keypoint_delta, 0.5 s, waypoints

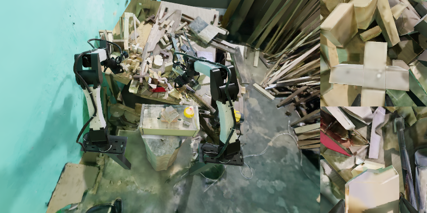R 139 908 625, -33 94 10, 75 20 62, 63. L -244 904 732, 35 89 30, 61 2 -79, 24. Camera 1020, 2 89 46, 100 -2 0

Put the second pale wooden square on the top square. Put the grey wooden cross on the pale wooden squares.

R468373425510507534512493516 L500500500492500510508500490
